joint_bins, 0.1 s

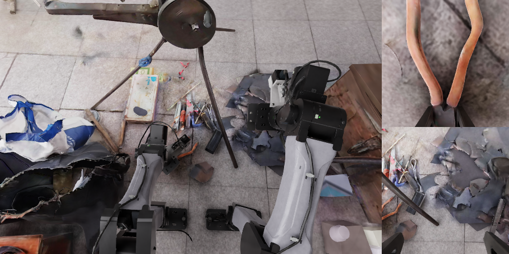R joints -13 77 99 -84 -5 -12, 278 -184 296, 46 -1 -89, -1 -100 1, 92. L joints -1 72 34 -41 10 44, 209 107 19, 16 -17 -97, -71 -70 0, 27. Camera 19 24 823, 39 1 -92, 3 -100 0

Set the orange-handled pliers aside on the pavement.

128 128 128 128 128 128 255 128 128 128 128 128 128 26
